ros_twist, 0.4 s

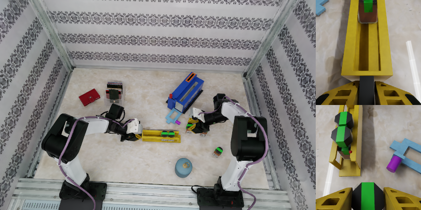R 315 -177 81, -4 76 -65, 100 1 -5, 30. L 273 79 30, 1 -76 -65, -100 0 -2, 12. Camera -121 -27 954, 53 2 -85, 5 -100 1

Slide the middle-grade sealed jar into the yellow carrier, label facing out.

right_twist: {linear: {x: -0.061, y: 0.012, z: -0.005}, angular: {x: 0.00, y: 0.01, z: 0.00}}
right_gripper: {position: 0.000}
left_twist: {linear: {x: 0.000, y: 0.000, z: 0.000}, angular: {x: 0.00, y: 0.00, z: 0.00}}
left_gripper: {position: 0.000}
